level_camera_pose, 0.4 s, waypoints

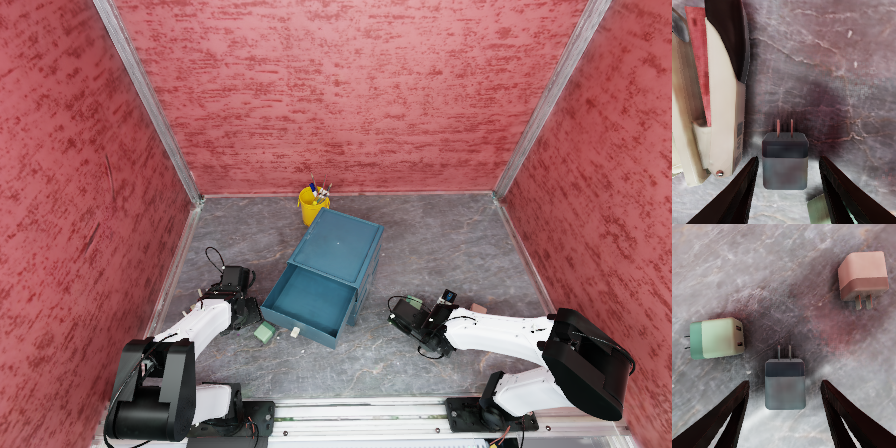R 253 849 339, 27 86 42, 84 -1 -53, 70. L -267 857 378, -14 94 30, 92 1 40, 59. Camera 880, 0 76 65, 100 0 0
R563712335527586542584499447070 L433714344486594530592501540059

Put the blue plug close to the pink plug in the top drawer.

R564717336527586542585499447071 L433717346487594532592499540060
